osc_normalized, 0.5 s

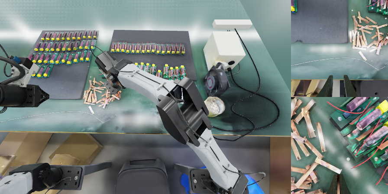R 402 124 19, 30 32 -90, 73 -68 0, 6. L 265 330 175, 41 0 -91, 0 -100 0, 19. Camera 81 -45 566, 43 2 -90, 2 -100 -1

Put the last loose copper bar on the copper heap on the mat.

[-0.001, -0.001, -0.007, -0.007, -0.003, -0.001, 0.51, 0.000, 0.000, 0.000, 0.000, 0.000, 0.000, 0.57]
